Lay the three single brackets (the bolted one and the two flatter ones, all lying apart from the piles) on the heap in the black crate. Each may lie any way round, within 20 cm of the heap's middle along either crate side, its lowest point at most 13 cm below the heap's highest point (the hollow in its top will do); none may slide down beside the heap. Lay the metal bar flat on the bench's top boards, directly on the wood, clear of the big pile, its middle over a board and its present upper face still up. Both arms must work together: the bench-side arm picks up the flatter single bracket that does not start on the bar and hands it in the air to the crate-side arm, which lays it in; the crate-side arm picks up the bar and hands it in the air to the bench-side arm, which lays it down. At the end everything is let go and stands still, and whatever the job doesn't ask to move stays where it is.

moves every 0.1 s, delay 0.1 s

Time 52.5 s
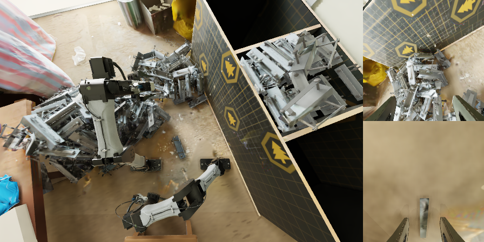C575 R465719181510600500520498598042 L473628322577551537508550414073

hold
hold
hold
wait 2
R497505501500502500500
R494510501500504500500
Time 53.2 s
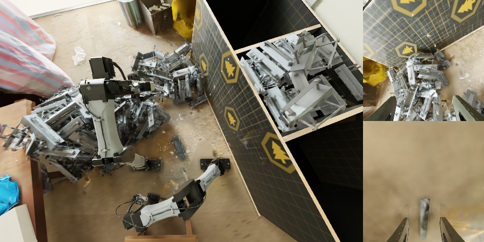C575 R465720181510600500520498598042 L473628322577551537508550414073

R496513502500504500500
R497513502500504500500
R501510503500503499500
R503512505501503498500
R503512504501503498500
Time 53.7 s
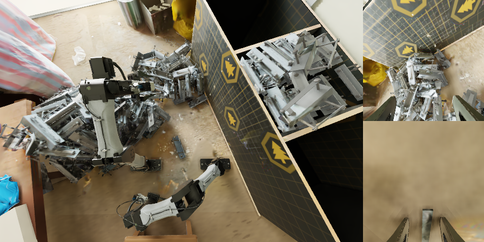C575 R464723181510600499520499598042 L473628322577551537508550414073

R503512504501503498500
R503512504501503497500
R503512504501503497500
R503512504501503498500
R503512504501503498500
R503512504501503497500
R503511504501503497500
R503511504501503497500
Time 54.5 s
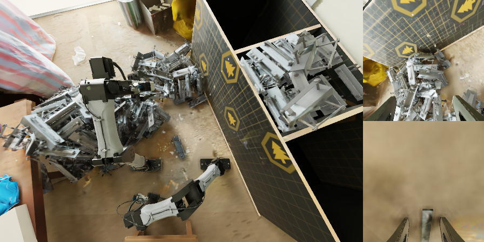C575 R464723181509600499520499598042 L473628322577551537508550414073

R503511503501503497500
R503511504501503497500
R503511504501503497500
R503511504501503497500
R504511503501503497460
R503511503501503497460
R504511504502503497483
R503509506502504497489
R503508506502503497489
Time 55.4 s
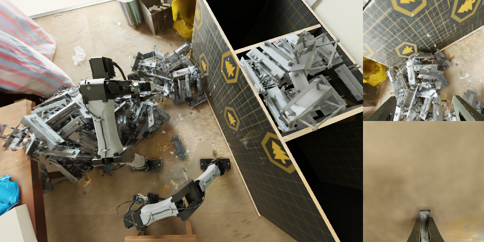C575 R463723180509600499520499598011 L473628322577551537508550414073

R504509506502503497489
R504509505501503497490
R504508505502503497490
R502496503501502498490 L503502496498498502500
R500483502500500500490 L507504491496497505500
R504474504500502499490 L511508483493493508469
R505465506500503499490 L517509474491491510469
R516461513501506497490 L517508468491490511485
R526459518502509496490 L515508468490489510500
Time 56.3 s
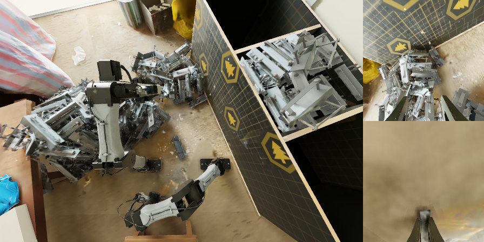C575 R470721183519598504520492598011 L479631315571560535507544410042

R534457523502512496490 L514513467489489510500
R537458526503515496490 L515517465488490510500
R536460528503517497490 L517519458488492510500
R535463529503518497490 L519520452488493510500
R536461531503520498490 L516520452488495509500
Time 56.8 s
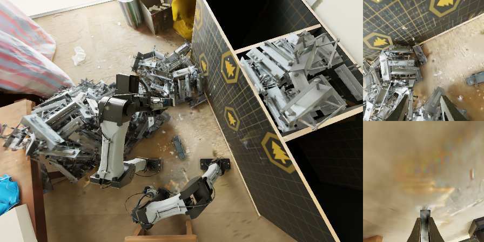C575 R487711194531595509530481593011 L489637298562573528506531405042

R536459534504522499490 L511520456489496508500
R533460533503523501490 L509522469491496506500
R528462532503523504490 L509524479494496505500
R524465530503524505490 L508521491497495504500
R522467530503524506490 L506517498498495503500
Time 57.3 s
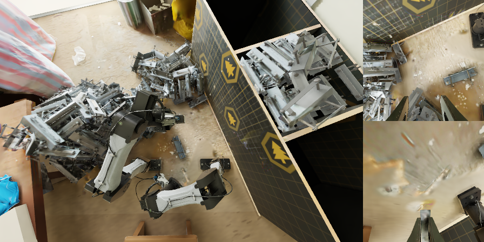C575 R500700208536593507551474582011 L496645285557580519503521402042

R519468532503526508490 L502510500499496502500
R519467535503528510490 L499505499500497501500
R520464542504534513490 L498502499
R521461548505539516490 L498501499
R520461552506543519490 L498500498
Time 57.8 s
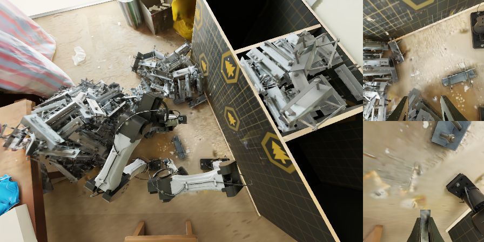C575 R507688223525597499580479556011 L497648285556581519505519402042

R520463552507544520490 L498500498
R522466549507545519490 L498500498
R523468547507545519490
R524470544507546518490
R524472543507546518490
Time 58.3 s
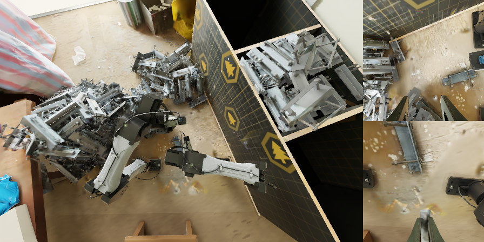C575 R514675245498600501600502501011 L496647285556581521506521402042

R523475541506547517490
R523477540505547516490
R519480540503547516490
R517481540502547516490
R510481541499546518490
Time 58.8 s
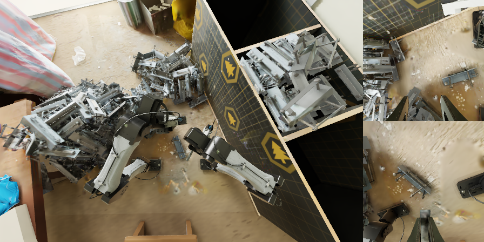C575 R523669263485598513580520443011 L496648285555581521507521402042

R504481541496545521490
R495480543492542525490
R489482544488539527490
R485483540488532527490
R483482534488527527490
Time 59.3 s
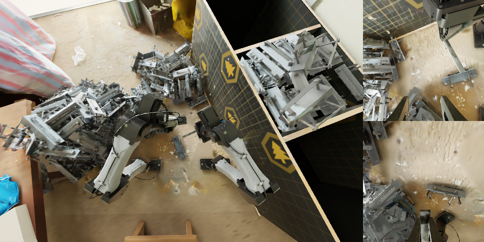C575 R525667284472594517531526408011 L496648285555581521507521402042

R485481525491519524490
R487480519494515520490
R489481509497509515490
R492481504499505511490
R494483501501503508490
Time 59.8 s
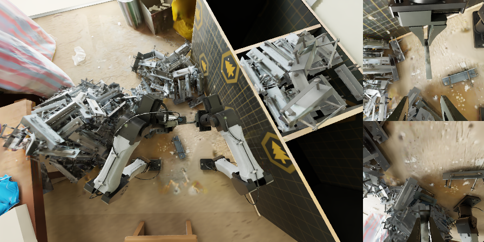C575 R521667291460590514510520402011 L496648285555581521507521402042

R496484501502503507490
R497485501502502506490
R497485501502502506490
R498486501502502505490
R499490499502501503490
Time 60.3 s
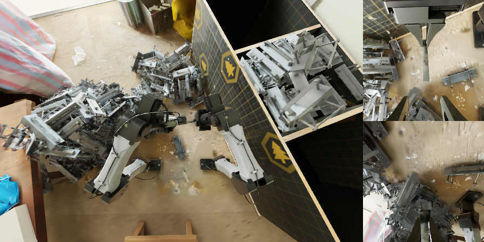C575 R520665292456589515507520402011 L496648285555581521507521402042

R500493498
R500495498
R501497499
hold
hold
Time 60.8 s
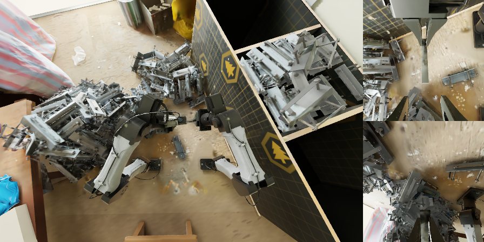C575 R520663291455588516506522403011 L496648285555581521507521402042

hold
L504505501
L508511503500499500500
L513520504
L515525505499497501500
L512524504499497502500
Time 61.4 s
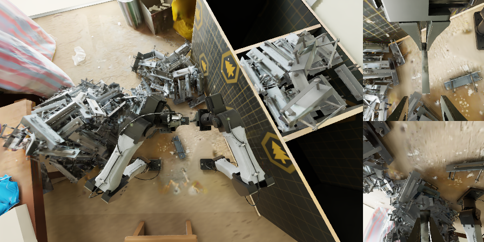C575 R520663291455588516506522403011 L501653286557580521505522403042

L508520504499496502500
L506515505499496502500
L505514505499497501500
L503509504499497501500
L500507503499497502500
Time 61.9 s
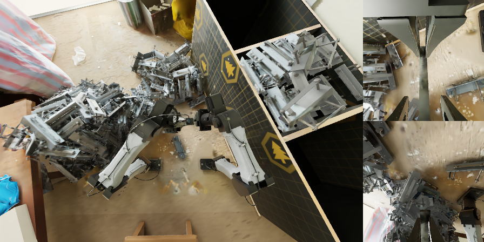C575 R520663291455588516506522403011 L505659287556580521506522403042

L499503503
L499503503
L499503503
L499503503
L499503503
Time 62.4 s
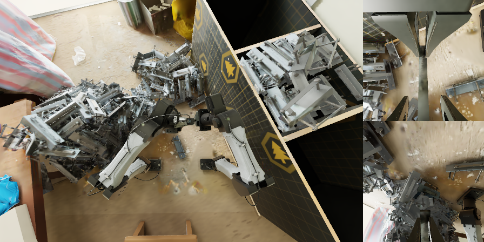C575 R520663291455588516506522403011 L505659287555580522507522403042

L499503502
L500502502
L500502501
L500502501
hold
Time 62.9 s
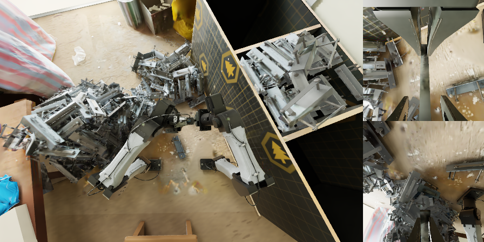C575 R520663291455588516506522403011 L505660288555581522508522403042

hold
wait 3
L500500500500501500460
L500500500500501500460
L500500500500501500483
L500500500500500500489
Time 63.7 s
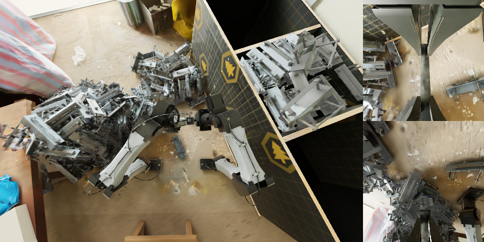C575 R520663291455588516506522403011 L505660288554581522508521403011

L500500500500500500489
L500500500500500500489
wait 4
R500500500500500500527
R500500500500500500527
R500500500500500500519
hold
hold
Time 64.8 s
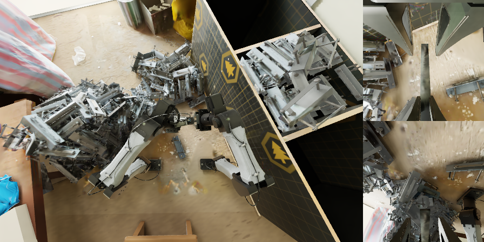C575 R520663291455588516507522403037 L505660288554581522508521403011

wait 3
R505496500 L495492498
R511492499 L490486496
R514491496499498499500 L478474499502496498490
R513492492500495498500 L468459507506492496490
R503503485499490494500 L452449512510484494490
R494514480498486490500 L442444512512479494490
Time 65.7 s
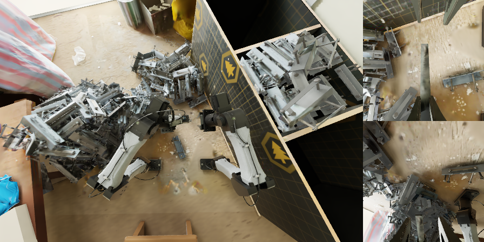C575 R526661289458590513508518402037 L494656289550583525518518403011

R488526471498481483500 L437446508513475495490
R487538464498478477500 L438449505514475496490
R491544461501475472500 L441454500513475497490
R495544463505474470500 L443457497513475498490
R498540467511473470500 L446459494513474499490
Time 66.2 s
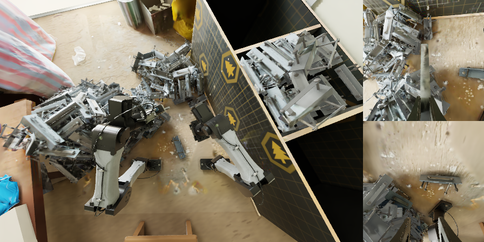C575 R518673273479598501545510411037 L468640293538576553553529420011

R500537472515473471500 L446460491512473500490
R501533476519473474500 L442458487513469501490
R501531479521473476500 L436456485514465502490
R501529481523473479524 L433456480513462503490
R501527483524473482524 L432457476513460503490
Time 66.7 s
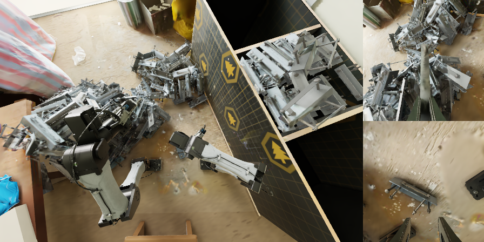C575 R515686258506598517583505444050 L442625290508567574581539456011

R501523486524475485512 L436462475511461503490
R500520489523477488500 L441466474510463503490
R500517492522480490500 L442468473508464503490
R500516493520482492500 L440470473508463503490
R499514493518484493500 L443474474507466502490
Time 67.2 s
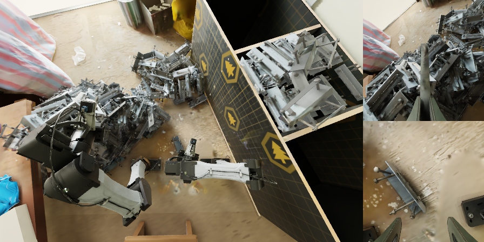C575 R513693250507590543598502478061 L415612280464556575588546508011

R499513493517484495500 L446478476506469502490
R498513493517484496500 L451479477506472502490
R498513492517484497500 L454478476506474502490
R498512492516484497500 L454479474506475502490
R498512491516484498500 L455478472507476504490
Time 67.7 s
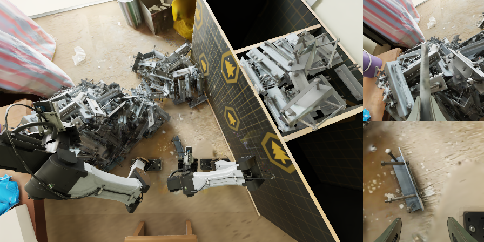C575 R511697244498582557600500504061 L393608273439554558579545542011

R497512490516484500500 L451478468508475504490
R497512489516483500500 L447478465508473504490
R498513489515483501500 L441478459509472504490
R497515488515483502500 L438479454510471504490
R499523493512488502500 L438481449511471505490
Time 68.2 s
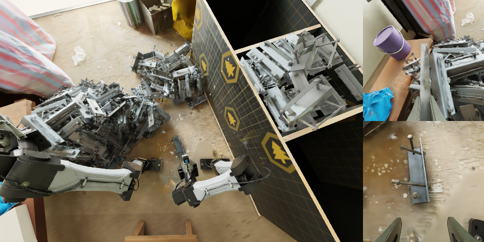C575 R509701236481574565596499529061 L367602259420546538558542570011

R500530499510493502500 L439482448511473506490
R503527504508497500500 L442490449512475504490
R505522506507498499500 L444497451512478503490
R504513506506499500500 L450509459512482499490
R504507506506499500500 L454517467512486497490
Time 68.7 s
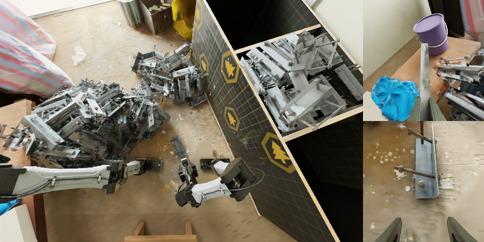C575 R509711235477571566594499534061 L340602240410541516532533589011

R503504505506499500500 L459529477512489495490
R503504504505499500500 L461539483513492492490
R503504504505499500500 L468550491512494488490
R503503504505499501500 L471555496512496487490
R502502504504499501500 L478550501511498489490
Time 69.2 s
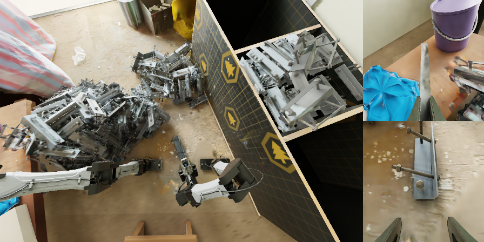C575 R509712235477569568594498535061 L325620234415550513525518595011

R501501502 L484542503509499490490
R500500501 L489537504508499491490
L490537504508499491490
L492533504507499493490
L493528505506500494490
